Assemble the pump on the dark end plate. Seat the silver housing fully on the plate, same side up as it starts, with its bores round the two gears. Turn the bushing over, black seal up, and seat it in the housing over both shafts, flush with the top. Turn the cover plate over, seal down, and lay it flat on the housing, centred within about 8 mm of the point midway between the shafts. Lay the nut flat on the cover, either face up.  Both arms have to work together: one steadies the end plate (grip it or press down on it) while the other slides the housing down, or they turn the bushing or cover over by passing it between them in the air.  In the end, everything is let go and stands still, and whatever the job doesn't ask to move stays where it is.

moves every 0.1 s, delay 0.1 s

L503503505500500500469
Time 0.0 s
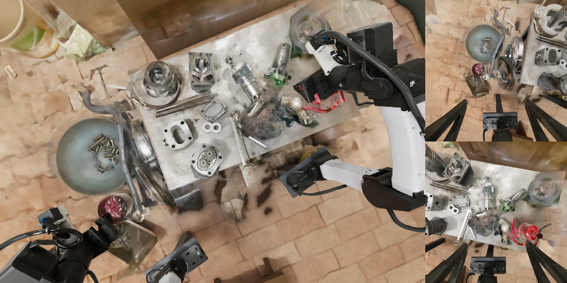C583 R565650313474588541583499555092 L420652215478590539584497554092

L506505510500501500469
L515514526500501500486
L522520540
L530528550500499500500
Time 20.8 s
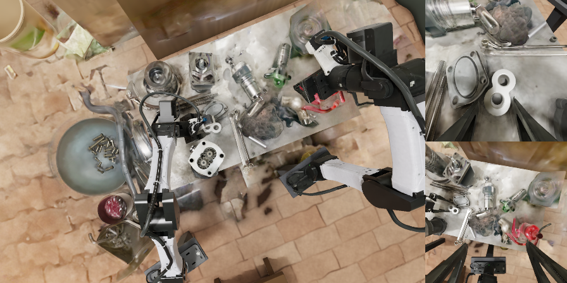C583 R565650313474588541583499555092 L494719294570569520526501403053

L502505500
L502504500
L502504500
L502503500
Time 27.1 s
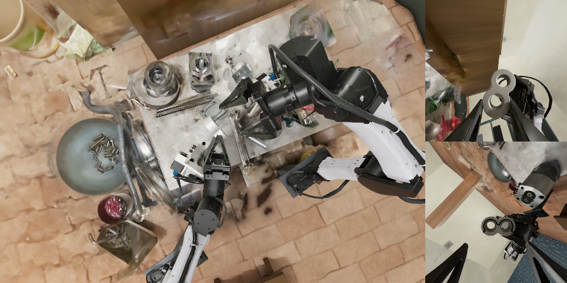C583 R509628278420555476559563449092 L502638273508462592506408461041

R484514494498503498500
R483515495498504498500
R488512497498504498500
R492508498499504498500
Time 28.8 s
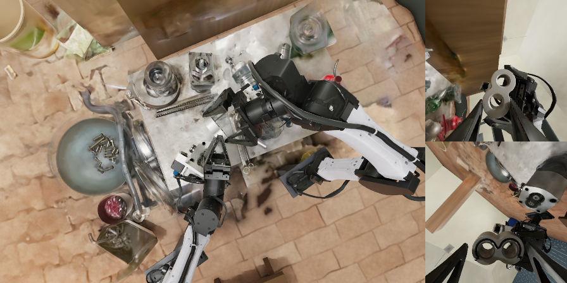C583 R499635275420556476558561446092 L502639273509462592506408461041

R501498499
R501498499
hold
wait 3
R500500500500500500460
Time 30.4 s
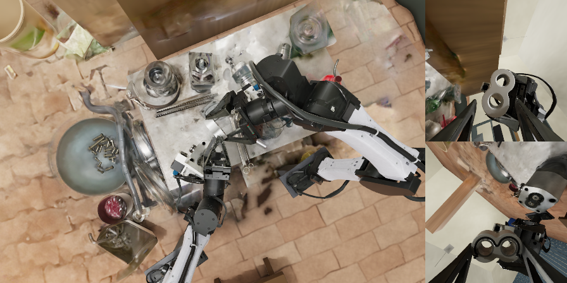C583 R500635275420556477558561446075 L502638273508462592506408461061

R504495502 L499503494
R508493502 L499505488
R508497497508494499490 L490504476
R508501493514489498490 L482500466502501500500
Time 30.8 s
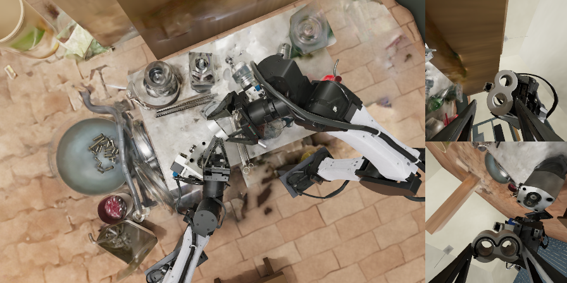C583 R501635275421557477559560446075 L501640272509463592507408462061

R501511489526481497490 L471495454502505501500
R493522485535475496490 L465492447501509502500
R487531483541470493490 L473499440498516505500
R486534487545469491490 L489504435497523507500
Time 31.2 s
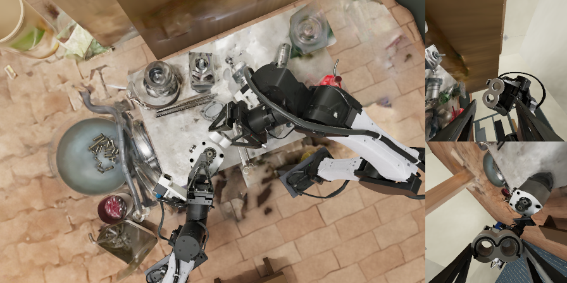C583 R502638269429566477570566473075 L490640256512465593508407463061

R486534491548468492490 L518517438494529509500
R487532493549468492490 L539524441492532511500
R488533494549468492490 L554528446489530511500
R488536496549468491490 L561527449489526510500
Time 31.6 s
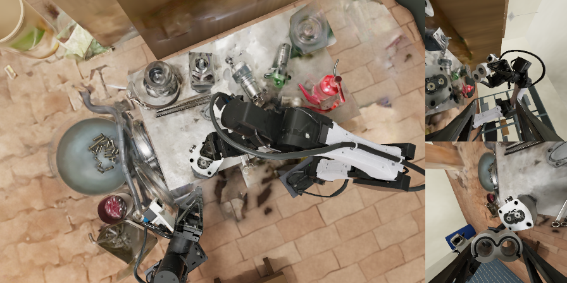C583 R498649261442580487576559527075 L492645235538475589508405470061

R489540499547471490490 L554518455492518509500
R491546501545473489490 L540510464494509507500
R494541504535480490490 L517500481497499504500
R498533507527486491490 L502490493500493502500
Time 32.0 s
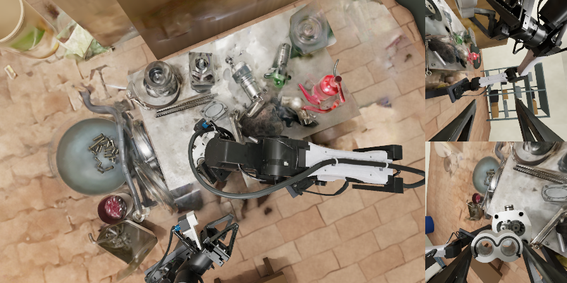C583 R494659256447585506562534570075 L513655218566492575511403481061

R500521509517493494490 L493485502502491500500
R501514508511496495490 L492485504502493499500
R501511506506498496490 L493488504502494499500
R500511504504499497490 L495488503502496499500
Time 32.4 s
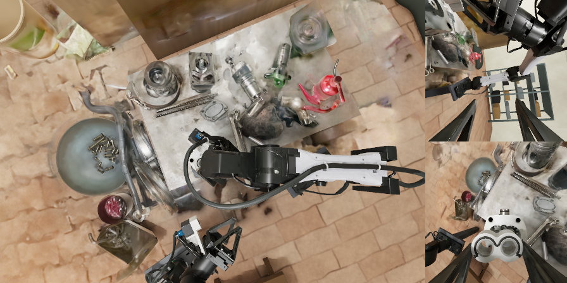C583 R493664258450585515557519580075 L514655216563494577513403482061

R500511503503500497490 L496488502502497499500
R500511502502500497490 L497488501502497499500
R501510501502500497490 L497491501
R500507500 L498496501
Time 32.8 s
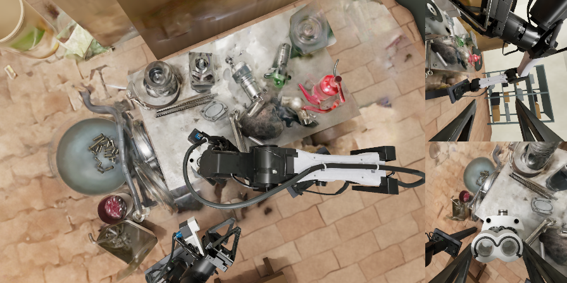C583 R493665258450585517557517581075 L513653217561492579513403481061

R500503500
hold
hold
hold
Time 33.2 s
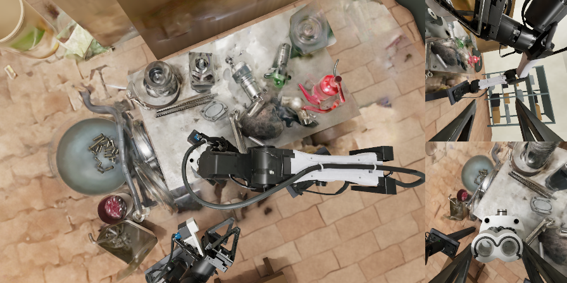C583 R493666258452586518557515581075 L513652217560492580513403480061

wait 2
R500501500
R501502501
R501506502499501498490
R502508503499502497490
R502508503499502497490
R502509503499502496490
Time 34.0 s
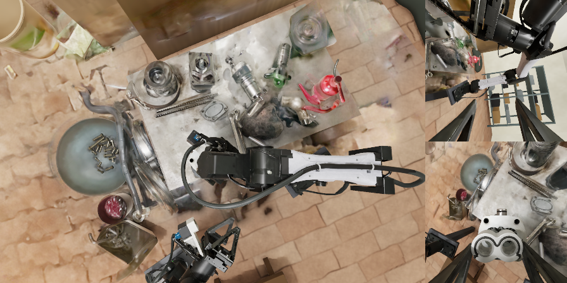C583 R493668259453586518557514581075 L513652217560492580513403480061

R503506503499502497490
R503504503499502498490
R503501503
R504501503
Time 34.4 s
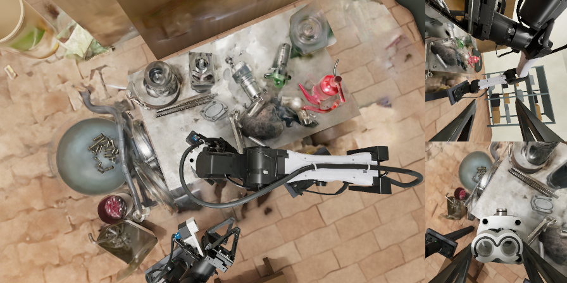C583 R493670259455587518557513581075 L513652217560492580513403480061

R503501503
R503501503
R503501502
R502500501
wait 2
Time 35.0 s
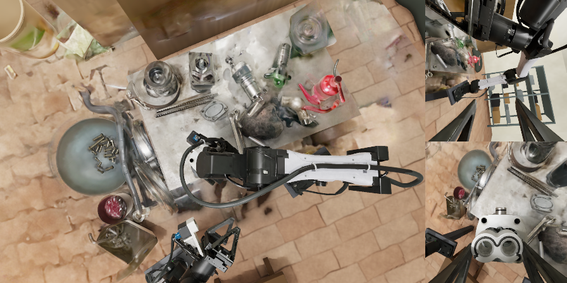C583 R494670258456588518558513581075 L513652217560492580513403480061

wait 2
R500500500
R501501500
R501503500
R502505501
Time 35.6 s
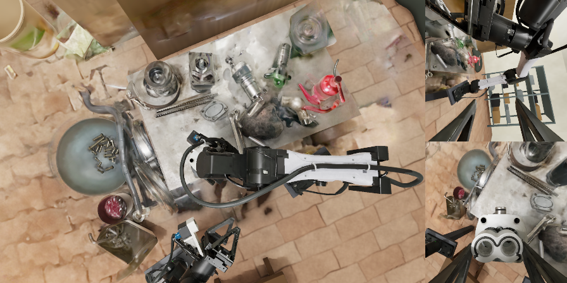C583 R494670258456588518558513580075 L513652217560492580513403480061

R501505502
R501504503500501502490
R503505505
R505502505
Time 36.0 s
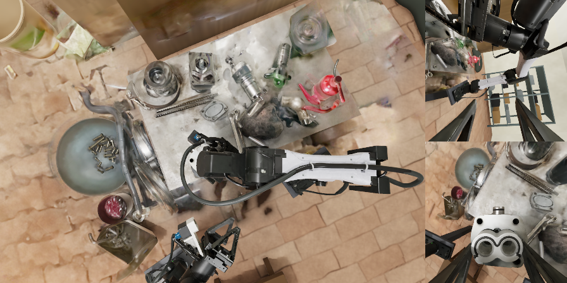C583 R494673259457588519559512580075 L513652217560492580513403480061

R505500505500500500490
R505501506501500499490
R504502504504499498490
R504502503506499496490
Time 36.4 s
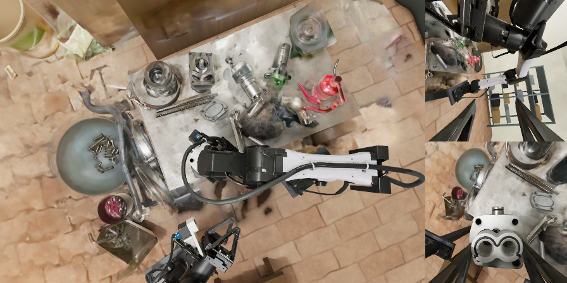C583 R494673260456588518559513579075 L513652217560492580513403480061

R503503503508499495490
R502503504510500494490
R500503504510500494490
R499503503510500494490
R498503502508500495490
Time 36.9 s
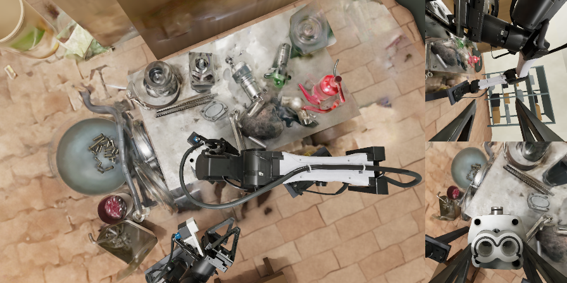C583 R494674260459588523560507580075 L513652217560492580513403480061

R498502501507500496490
R498501501506500497490
R498501501504500498490
R498501501503500498490
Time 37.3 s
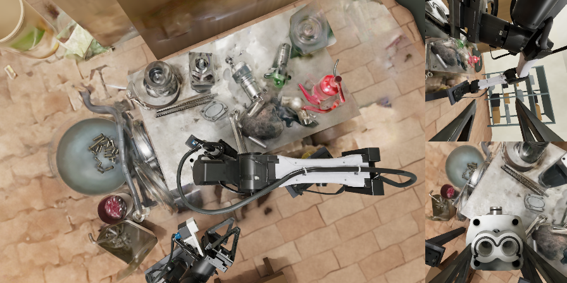C583 R494674260462588527560501580075 L513652217560492580513403480061

R498500501503500498490
R498500501503500498490
R498500501
R498500501
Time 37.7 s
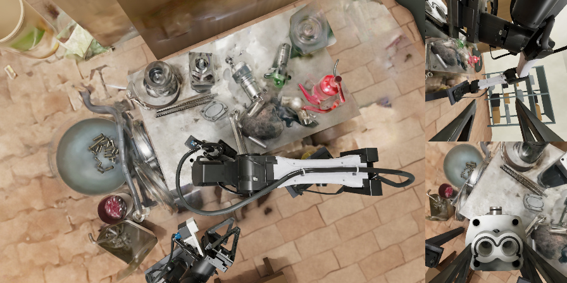C583 R494675260463589528560499580075 L513652217560492580513403480061

hold
hold
hold
R500501500500500500514
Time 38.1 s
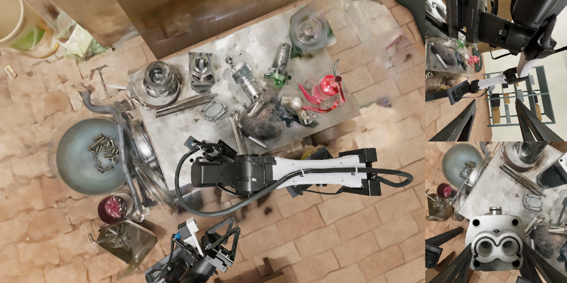C583 R494675260464589529560498580075 L513652217560492580513403480061

R500501500500500500512
R500501500500500500511
R500502498
R500502498
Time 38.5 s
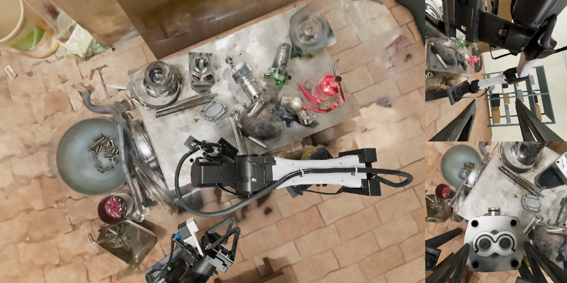C583 R494674260464588531560497580086 L513652217560492580513403480061

R500502498
R500502498
R500502498
R500502498
R500502498
R500502498
R500502498
R500502498
R500502499
R501502499
hold
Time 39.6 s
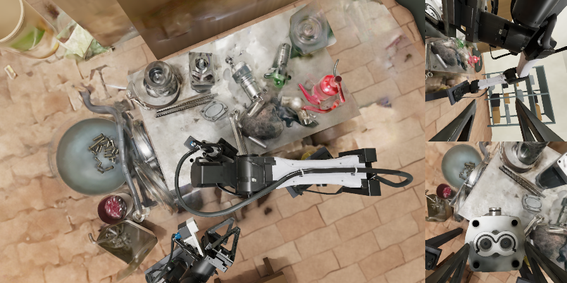C583 R494674260464588530560497580086 L513652217560492580513403480061

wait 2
R501499500
R501497500
R503485503500503501500
R504475506500506503500
R503466519498516510496
R498460530497526518500
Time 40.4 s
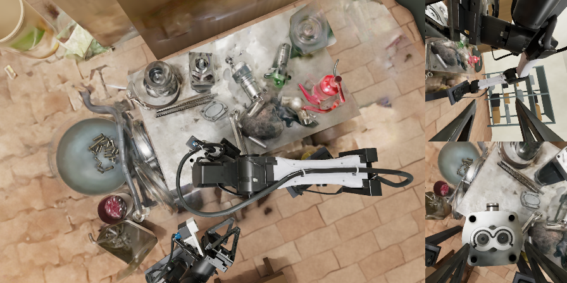C583 R496674260467590529561497579086 L513652217560492580513403480061

R499467544494537521500
R500472552492545523500
R500481554490550522500
R501491551488552518500
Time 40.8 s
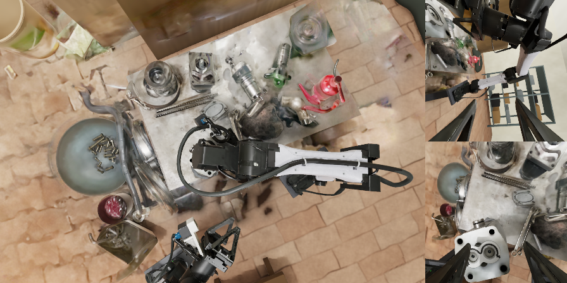C583 R496672271467588533584511553083 L513652217560492580513403480061

R499503548485553515500
R496512546483553512500
R496519542482552509500
R494520540482552508500
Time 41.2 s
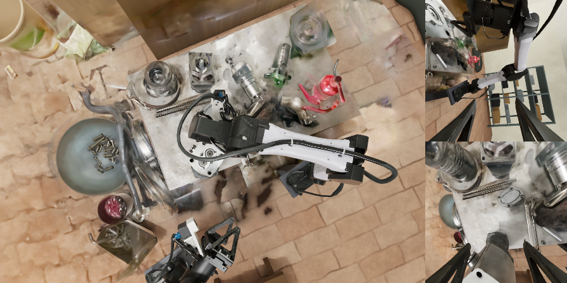C583 R497677285477591534597521509083 L513652217560492580513403480061

R492525538483550506500
R492530538483549504500
R491538535485544501500
R490543532487541497500
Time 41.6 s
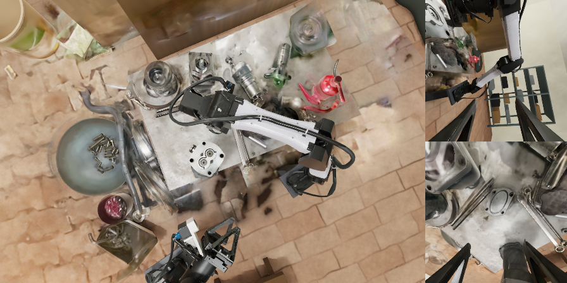C583 R497693299496598521586514451083 L513652217560492580513403480061

R491541525491532495500
R490536520495525495500
R492517514499516498500
R492502512502510501500
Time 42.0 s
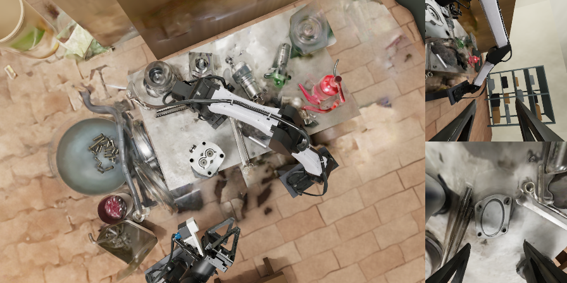C583 R496711305512599506567496426083 L513652217560492580513403480061

R494491510504506503500
R494488510504504504500
R496489510504503503500
R496489510504502503500
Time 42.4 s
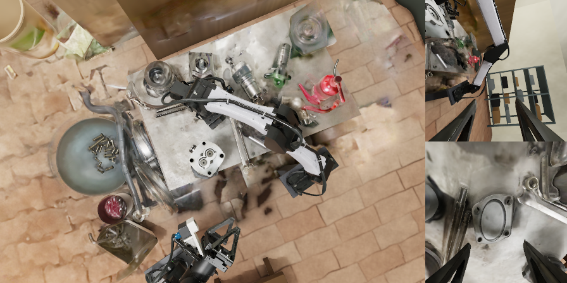C583 R495713305513599504564495423083 L513652217560492580513403480061

R496489510504502503500
R496489510504502503500
R496489509504502503500
R498492507503501501500
R500495504
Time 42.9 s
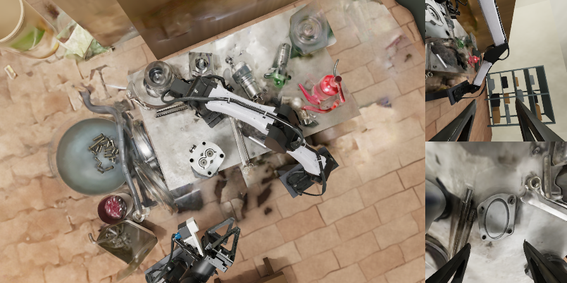C583 R494712306510599506562498422083 L513652217560492580513403480061

R501498503
R502501501
hold
hold
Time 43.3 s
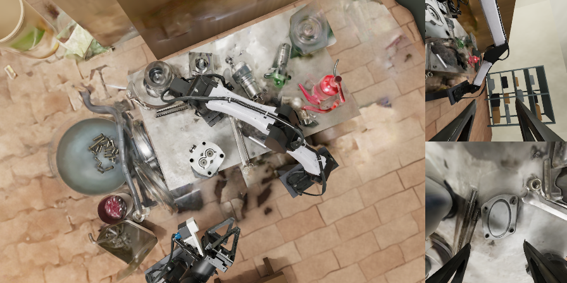C583 R494710307510599508562500422083 L513652217560492580513403480061

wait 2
R501504500
R502507500
R504516500499501499500
R507525499
R508528499
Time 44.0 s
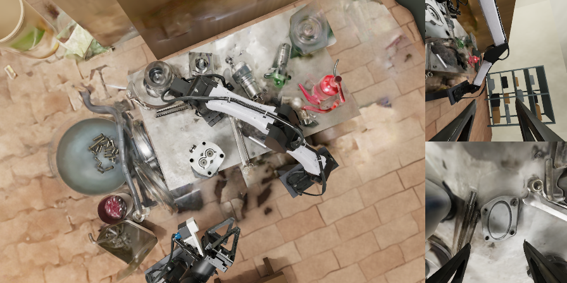C583 R494711308510599508562500422083 L513652217560492580513403480061

R508527498
R506519498
R505513498
R503507498
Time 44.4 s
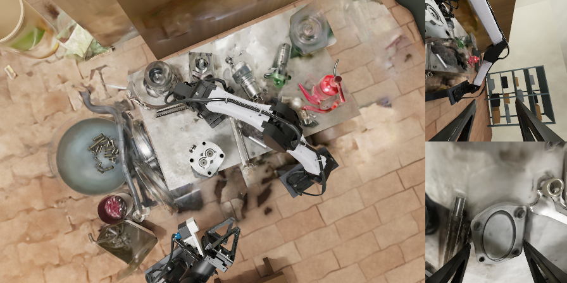C583 R496721308512599507561498421083 L513652217560492580513403480061

R503504498
R503502498
R502502498
R502502498
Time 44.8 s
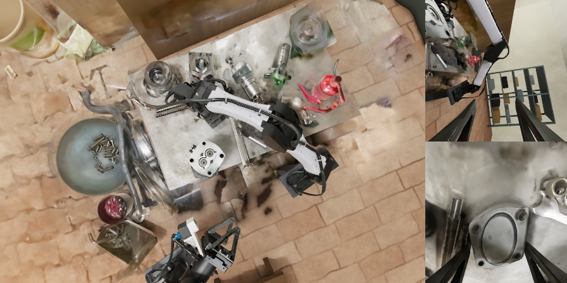C583 R496723308512599507561498421083 L513652217560492580513403480061

R502500498
R502500498
R502500498
R502500498
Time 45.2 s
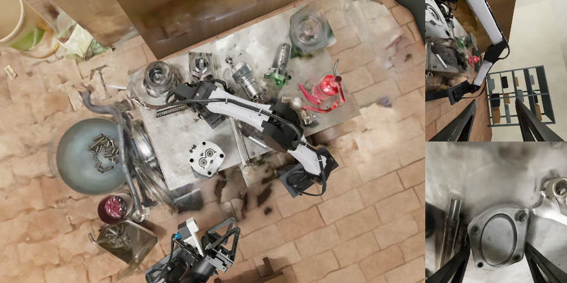C583 R496723308511599507561499421083 L513652217560492580513403480061

hold
hold
hold
hold
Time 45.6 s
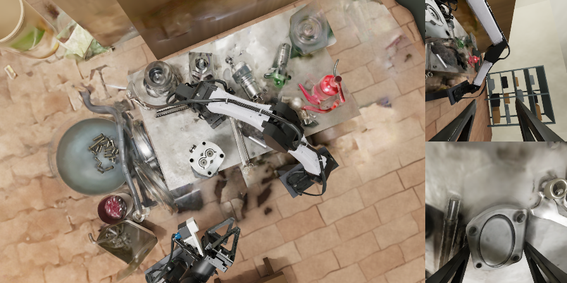C583 R496723308512599507561498421083 L513652217560492580513403480061

R500500499499500499460 L499499504
R499500499499500499460 L497498508499501501500
R498500501500500500460 L493493521498504502530
R498500501500500500460 L491487530498507503530
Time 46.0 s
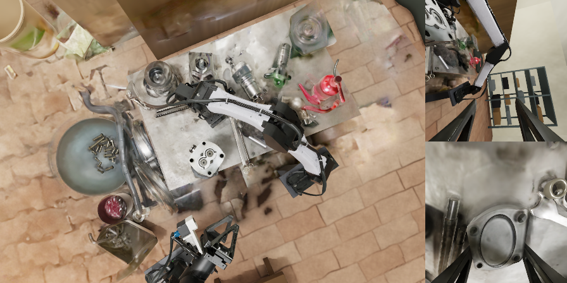C583 R496723308512599507561498421072 L512652219559493581514403481061

R498500501500500500460 L491484542497514504514
R498499501 L495482547496521505500
R498494501 L501480551495525505500
R498489501 L507479549496528505500
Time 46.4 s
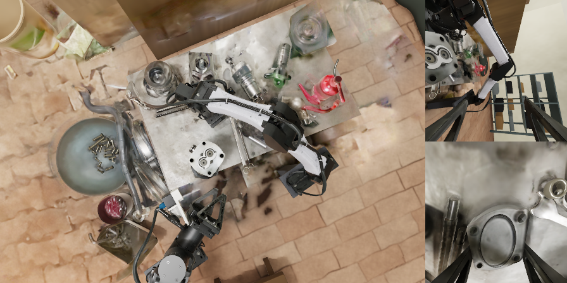C583 R497723308512599506561498421072 L502648240558503581518402490091

R497475501 L514481538500524505500
R496462503 L518487527501520504500
R494447502505498508490 L516490511503514503500
R494439500507497512490 L510493504503508502500
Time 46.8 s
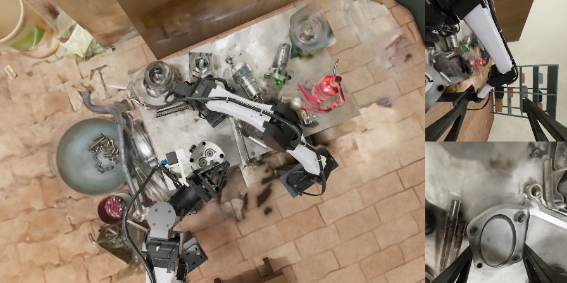C583 R498718307516599504561493421072 L505645255572510569520402493091

R502429493511493519490 L505495498503505501500
R508415486515490527490 L503495497503503501500
R515413478518485533490 L502496498503502501500
R517419471519482536490 L501496498503502501500
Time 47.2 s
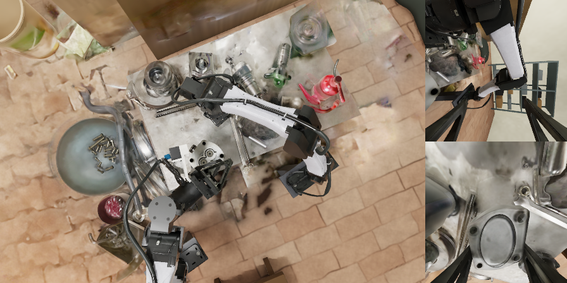C583 R499706306502599511564507423072 L507645257575510565520402492091

R519432463519478535490 L500496499503502501500
R519443460519475534490 L501496499503502501500
R518449458520474535490 L501496499503501501500
R517450457521472536490 L501497499
